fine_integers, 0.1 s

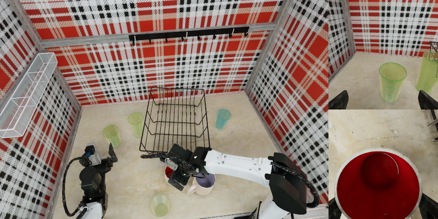R 214 0 73, 17 25 -95, 82 -57 0, 94. L 334 337 167, 99 9 -8, 10 -99 5, 94. Camera -71 69 856, 65 -4 -75, -10 -99 -3
21359,18,7268,-26355,-13781,-4092,9440,33400,33668,16737,-22784,-1691,-21174,9440

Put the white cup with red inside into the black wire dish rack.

23100,2936,6999,-26047,-13628,-4689,9440,30014,30808,14334,-26223,1782,-19394,9440
